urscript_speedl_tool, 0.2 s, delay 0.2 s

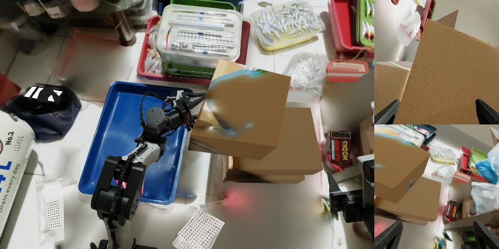R 351 523 115, 7 47 88, 93 -34 11, 90. L 61 747 392, 91 -5 42, -17 -95 26, 94. Camera 950, 0 92 40, 100 0 0

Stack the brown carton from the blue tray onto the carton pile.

speedl(in_tool([0.000, 0.000, 0.000, 0.00, 0.00, 0.00]), a=5) # right
rq_move(11) # right
speedl(in_tool([-0.030, -0.008, 0.015, 0.09, -0.08, -0.02]), a=5) # left
rq_move(0) # left
